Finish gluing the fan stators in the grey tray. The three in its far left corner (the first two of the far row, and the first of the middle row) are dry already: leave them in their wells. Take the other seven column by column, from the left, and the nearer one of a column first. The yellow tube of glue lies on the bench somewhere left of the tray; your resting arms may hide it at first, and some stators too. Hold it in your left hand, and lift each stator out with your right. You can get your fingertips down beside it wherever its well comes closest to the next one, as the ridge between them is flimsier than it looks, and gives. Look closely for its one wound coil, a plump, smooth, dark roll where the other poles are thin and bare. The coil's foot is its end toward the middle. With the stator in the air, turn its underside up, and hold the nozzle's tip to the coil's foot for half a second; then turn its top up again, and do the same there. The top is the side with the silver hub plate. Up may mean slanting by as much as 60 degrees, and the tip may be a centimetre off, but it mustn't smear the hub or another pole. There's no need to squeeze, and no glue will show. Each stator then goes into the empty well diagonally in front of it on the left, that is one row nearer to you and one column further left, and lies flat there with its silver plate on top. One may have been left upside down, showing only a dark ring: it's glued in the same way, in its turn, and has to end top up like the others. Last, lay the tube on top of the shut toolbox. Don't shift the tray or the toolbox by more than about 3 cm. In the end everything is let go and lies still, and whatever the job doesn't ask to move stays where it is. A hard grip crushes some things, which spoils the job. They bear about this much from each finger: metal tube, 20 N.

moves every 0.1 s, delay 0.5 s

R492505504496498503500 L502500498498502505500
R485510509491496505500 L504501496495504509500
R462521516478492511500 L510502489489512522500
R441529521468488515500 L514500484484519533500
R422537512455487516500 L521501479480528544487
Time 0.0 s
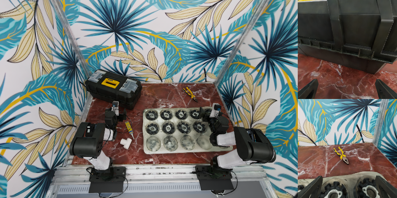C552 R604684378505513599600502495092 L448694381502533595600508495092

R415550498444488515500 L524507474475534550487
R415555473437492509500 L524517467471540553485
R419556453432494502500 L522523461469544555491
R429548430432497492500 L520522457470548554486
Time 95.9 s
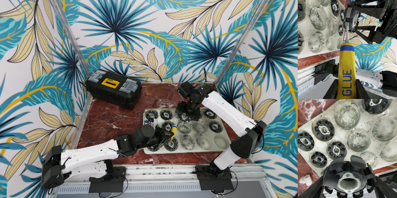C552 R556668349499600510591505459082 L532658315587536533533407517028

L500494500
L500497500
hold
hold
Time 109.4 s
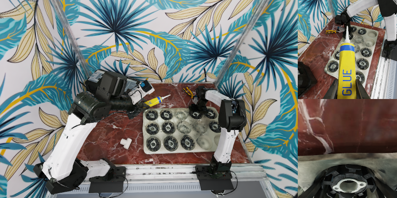C552 R593714381501600499600499504082 L501613331571559539543508410028

R459441505539511515490
R446444512549514523490
R437435516556514534490
R433419523562514542490
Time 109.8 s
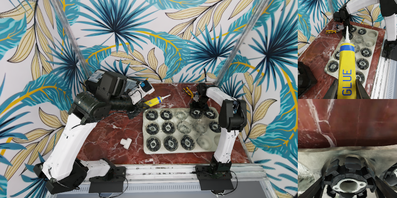C552 R593702383501600502600499504082 L501613331571559539543508410028

R433402517563510550490
R433389508563506556490
R438378490560499562490 L501501500
R444369475558493566490 L502502501499501501500
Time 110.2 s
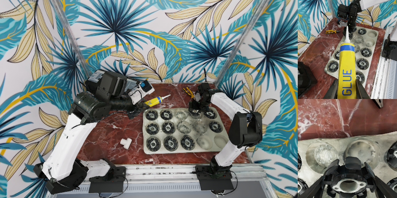C552 R582693376493596528600508498082 L501613331571559539543508410028

R455363453556485570490 L505508502497501502500
R463358434555479573490 L508513503496502503500
R476362416553473572490 L512520503494503504500
R486365401552469571490 L515525503493504505500
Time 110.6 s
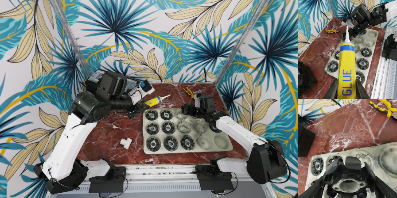C552 R562677371462558572586551504081 L501613331571559539543508410028

R497379406546471562490 L517527502493505506500
R506392413541474553490 L518525502493505505500
R512409430535481542490 L517517494495507504500
R516425449528488531490 L517510488497508502500
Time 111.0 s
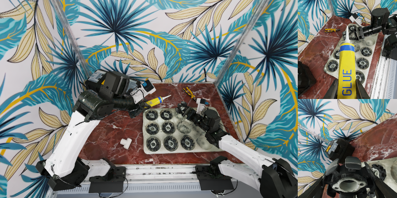C552 R550659361439508579551580531081 L503617333569562536542506409028

R516441467521494521490 L514504484499508501500
R514457477516496514490 L511501484499507500500
R510468482512497510490 L506501490499505500500
R509472484511498508490 L503501494
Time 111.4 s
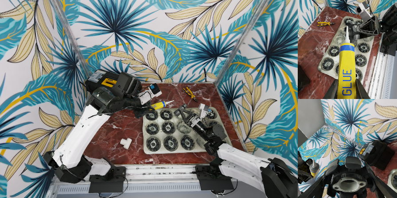C552 R545642344430465563508582556081 L508625334567569528538501407028

R508474485510498507490 L502501496
R508477487509499506490 L502501496
R506481490508499505490 L501501496
R504487494505500504490 L501501496
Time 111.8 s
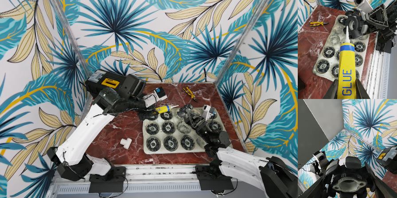C552 R547634339433451556496577564081 L512626331568570523532500405028

R502492498503500502490 L501500496
R500497501 L501500496
R500499503 L501500496
R499500502 L500500496
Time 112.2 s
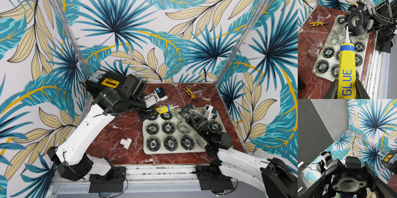C552 R548630337435445552492573568081 L512626331568570523532500405028

L500500497
L499500498
R499501502 L499500498
R499502502
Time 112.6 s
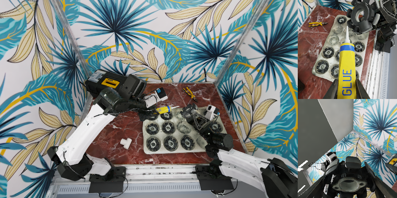C552 R549627335436441549490570571081 L513626330568570522531500405028

R499502502
R499502501
R499502501
R499502501
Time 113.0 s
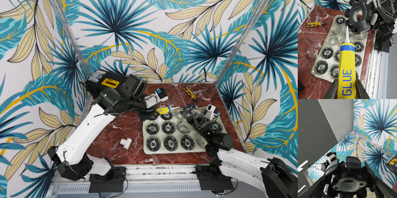C552 R549627335436441549490570571081 L513627330568570521530499404028

hold
hold
hold
L502499497501501500500
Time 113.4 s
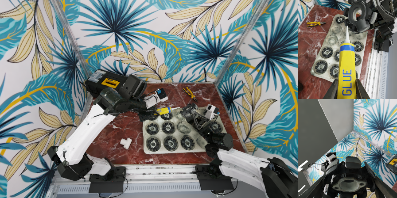C552 R549627335436441549490570571081 L513627330568570520530499404028

L505500493501503500500
L507500490501504500500
L507500490500504500500
L504500494
L502500499
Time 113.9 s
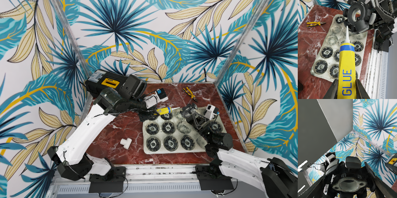C552 R548627336436442550490571570081 L513627329568570520529499404028

hold
hold
hold
hold
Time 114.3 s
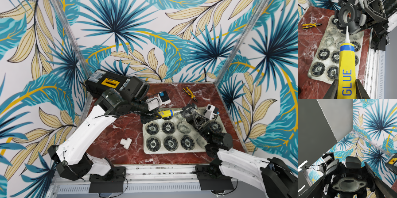C552 R548627336436442550490571570081 L515627326569570516524499403028

L490500503
L481500505
R499504505495501497490 L468502504497497498500
R497508509490502493490 L457503501494495496500
R494520521476505483490 L472507488484488490500
R490532533464507475490 L492510477476484484500
R489554542450510464490 L513514470467477478500
R488578548440512455490 L524511473463471474500
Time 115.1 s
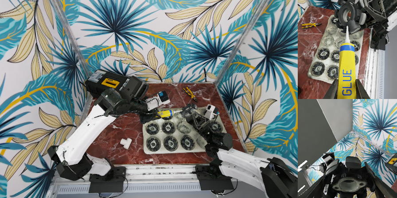C552 R548627336436442550491571570081 L513627327569570517525499403028

R493600544432513446490 L530506478461466472500
R501607534429513440490 L531502484460461471500
R513603519429511436490 L530501489460457471500
R524597504430509434490 L529501493459455471500
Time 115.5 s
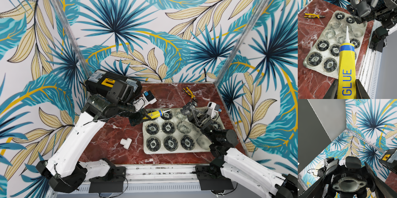C552 R548624338432455558500579561081 L503631324572567517538482409028

R535590488431505433490 L529502496459454470500
R544580475432503433490 L529502500459452469500
R547563466440500440490 L532508507463457471500
R548549460448498448490 L533511513468462472500
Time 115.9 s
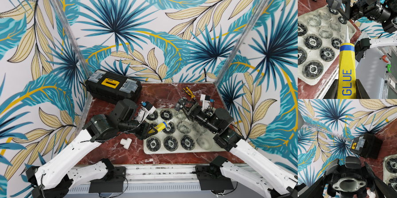C552 R543641353434524571543590509081 L512639309582556513552438441028

R544532458462498462490 L534513522478472475500
R538517461475498475490 L534513524487481479500
R529506469485499484490 L532503526494488483500
R521502478491499489490 L530493527498491486500
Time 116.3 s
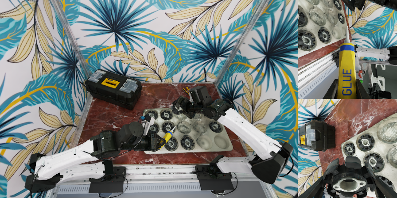C552 R545659358463581546579553469081 L520645301586548519551416482028

R516502484493500492490 L523485525500492489500
R513503487494500493490 L516484520501494491500
R512502488495500493490 L510481513502496492500
R511502490496500494490 L506479511502497492500
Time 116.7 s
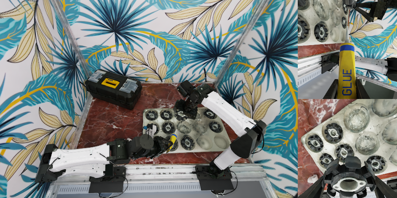C552 R553668352493599514591512460081 L531657303586541529539409514028

R508502492497500496490 L504482508502497493500
R504502495498500497490 L503485508501497495500
R502502497 L502486508501497495500
R500501498 L502487507501497495500
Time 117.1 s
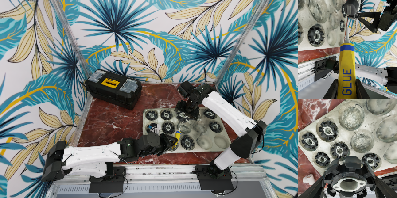C552 R555668350496599512591508460081 L537658308586538533534408517028

L502489506501498496500
L501493505501498498500
L500496504
L500499502
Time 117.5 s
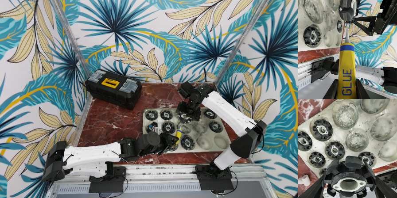C552 R557668348500600510592504460081 L537656309587536533532407516028

L499501502
L499502501
hold
hold
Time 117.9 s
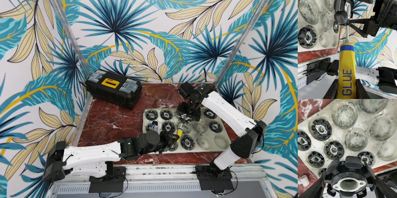C552 R557668348501600509592503460081 L538653310588532534529405516028

hold
hold
hold
hold
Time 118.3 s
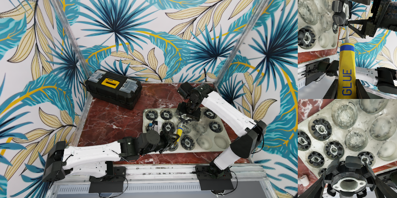C552 R557668348501600509592503460081 L538653310588532535528405516028

hold
L503502502
L506502505500499501500
L513502511499498502500
L518498517500497502500
L517496517500497501500
L513497513
L506497507
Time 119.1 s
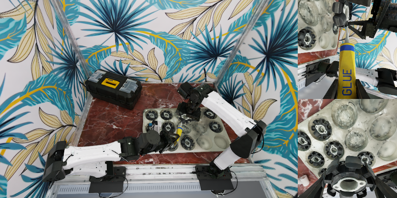C552 R557668348501600509592503460081 L538654311587534536530406516028

L503496504
L502494502
L502494501
L502494501
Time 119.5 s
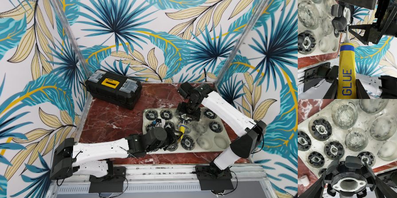C552 R557668348501600509592503460081 L543655315585537538532407518028

L502495500
L502497500
hold
hold
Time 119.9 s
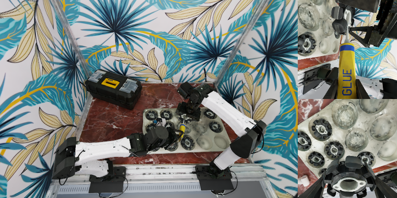C552 R557668348501600509592503460081 L544655316584537539532407518028

hold
hold
hold
hold
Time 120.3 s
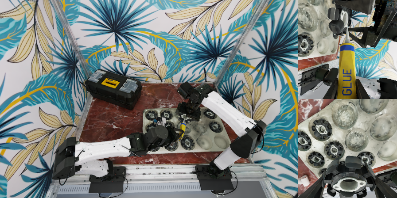C552 R557668348501600509592503460081 L544654317585535539531406518028

L500502500499499501500
L500504500
L500506500499499502500
L500508500
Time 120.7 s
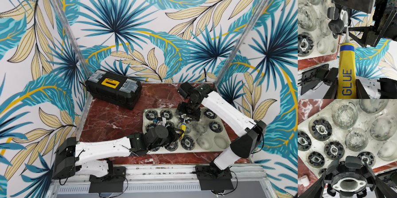C552 R557668348501600509592503460081 L544654317585535539531407517028

L499507500
L499506499
L498504499
L498504499
L498504499
L498504499
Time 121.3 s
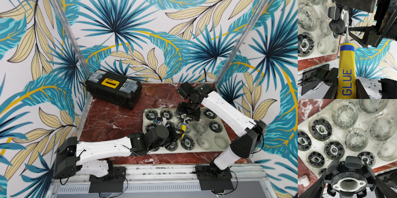C552 R557668348501600509592503460081 L545655317585536539532407518028

L498504499
L498504500
L498504500
L498504500
L498504500
L498504501
L498504500
L499503500
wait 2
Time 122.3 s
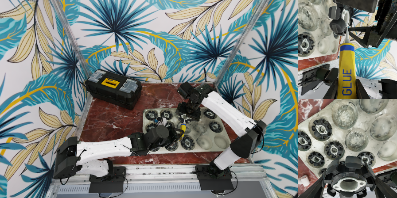C552 R557668348501600509592503460081 L545655317585536539532407518028

hold
L498496499
L496492499501500499500
L488491491501502497500
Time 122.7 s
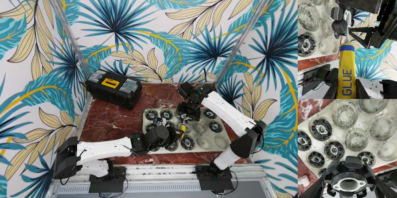C552 R557668348501600509592503460081 L544656317584537539532407519028

L480488484502504494500
R501502500 L470490474501505494500
R502505501499498500490 L466491465501507495500
R507521504497490500490 L463477472505506502500
R512535507496483500490 L459467484509503509500
R519557511494472500490 L459456504523504521500
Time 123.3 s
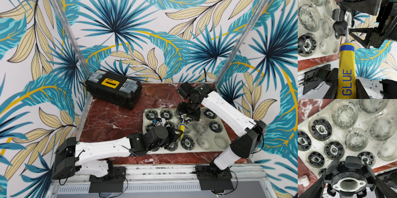C552 R557668348501600509592503460081 L542656316584537539532407518028

R522568516494464501490 L459449516534508530500
R516566518497465502490 L462457526544515538500
R509560519499469503490 L463472532549521544500
R500542517503478504490 L468486528550529547500
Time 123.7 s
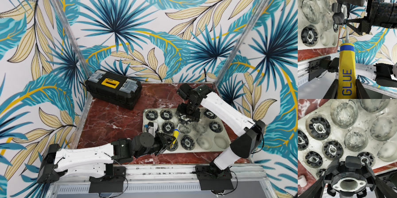C552 R558675348502600505594500465081 L529649307588533535530405514028

R496529515504485505490 L470488522548535548500
R496515512504492504490 L472483517547540544500
R497507509503495503490 L472476514546543540500
R498502505502497502490 L476477509541543535500
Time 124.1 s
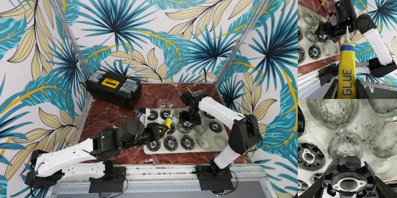C552 R567695349504600495599495488081 L519629314582537544547413485028

R499500502 L480480504536541531500
L489489496525534523500
L495495491517527515500
L500499488509520508500
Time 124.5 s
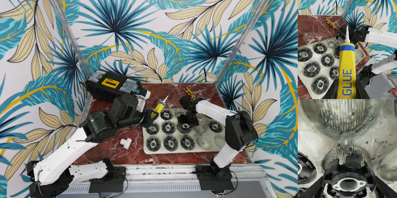C552 R566705352503600498600497502081 L507620329571551548569464437028

L502499490505513504500
L504496493502509501500
L505495494501507499500
L505494495501506498500
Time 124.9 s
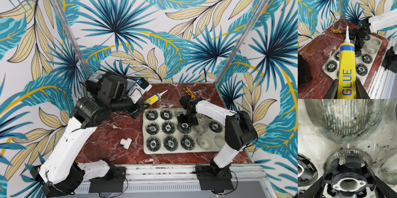C552 R566705353502600499600498503081 L500615333569557545553503415028

L505494495500505498500
L504494497500504498500
L502496498
hold
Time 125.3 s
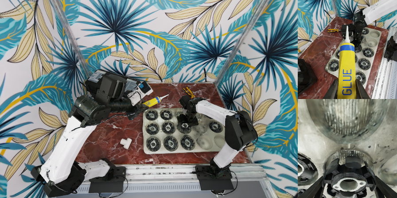C552 R566705353502600499600498504081 L500616332569559542546508412028

hold
hold
hold
hold
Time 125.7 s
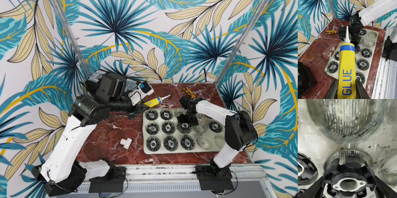C552 R566705353501600499600499504081 L501614331572557539542508410028

R500504500
R500508501
R500518501
R499527502
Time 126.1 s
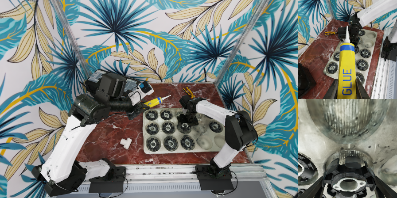C552 R566705353501600499600499504081 L501614331573557538542507409028

R498527503
R498523505
R497512508503500502490
R497507507
R498504506502500501514
R498504504501499500511
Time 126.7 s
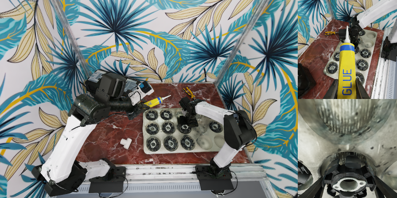C552 R567711351502600496600498504081 L501614331573557538542507409028

R498504503501499500509
R498504503
R499494502
R500484501
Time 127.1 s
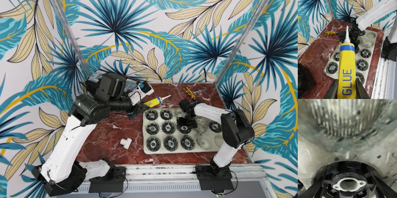C552 R566713352501600498600499504082 L501614331573557538542507409028

R500465500
R500448501
R515452500
R531464496
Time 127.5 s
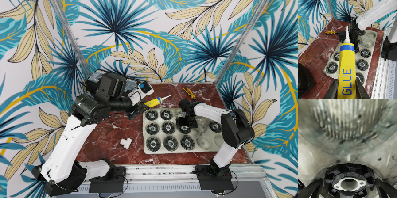C552 R566713353501600499600499504091 L501614331573557538542507409028

R561482491
R580491491497499498500
R593495491498497499500
R595495493499494499500
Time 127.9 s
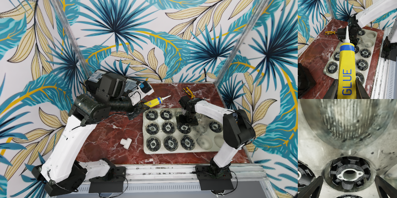C552 R565703355500600501600500505091 L501614331572558538542507409028

R587496494500492499500
R579499495500490499500
R555508499500489499500
R536516504500489499500
